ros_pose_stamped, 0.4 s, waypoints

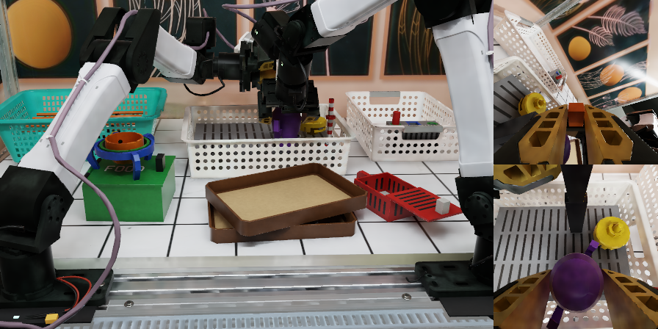R 427 -71 104, 63 -1 -78, 0 -100 1, 62. L 513 -68 188, -7 -100 -3, -43 0 90, 18. Camera -572 51 403, 93 -4 -37, -4 -100 0
right_pose: {position: {x: 0.4268, y: -0.0706, z: 0.1039}, orientation: {x: 0.942, y: 0.001, z: 0.335, w: 0.004}}
right_gripper: {position: 0.0618}
left_pose: {position: {x: 0.5128, y: -0.0682, z: 0.1875}, orientation: {x: 0.694, y: -0.183, z: 0.130, w: 0.684}}
left_gripper: {position: 0.0181}

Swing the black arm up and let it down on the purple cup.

right_pose: {position: {x: 0.4262, y: -0.0707, z: 0.0906}, orientation: {x: 0.943, y: -0.002, z: 0.332, w: -0.001}}
right_gripper: {position: 0.0477}
left_pose: {position: {x: 0.5121, y: -0.0683, z: 0.1875}, orientation: {x: 0.697, y: -0.180, z: 0.127, w: 0.682}}
left_gripper: {position: 0.0128}
